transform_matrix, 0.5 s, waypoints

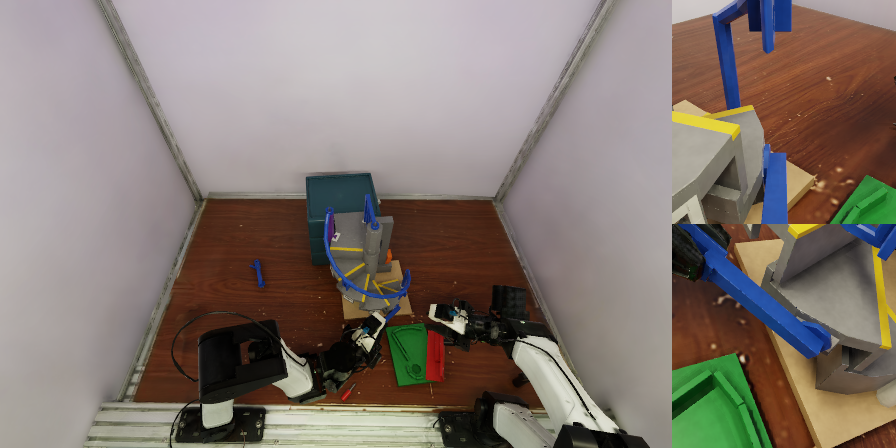R 217 -198 113, 38 75 -54, 93 -28 25, 25. L 209 -73 99, 73 -67 -16, -68 -73 -2, 14. Camera -110 35 874, 64 1 -77, 2 -100 0
right matrix: -0.038 0.925 0.377 0.217 0.593 -0.282 0.754 -0.198 0.804 0.253 -0.538 0.113; gripper: 0.025
left matrix: 0.101 -0.681 0.726 0.209 -0.120 -0.732 -0.670 -0.073 0.988 -0.020 -0.156 0.099; gripper: 0.014

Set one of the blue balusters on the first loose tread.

right matrix: -0.033 0.927 0.373 0.217 0.589 -0.283 0.756 -0.198 0.807 0.245 -0.537 0.113; gripper: 0.024
left matrix: 0.085 -0.679 0.729 0.211 -0.088 -0.734 -0.673 -0.075 0.992 -0.007 -0.122 0.109; gripper: 0.009
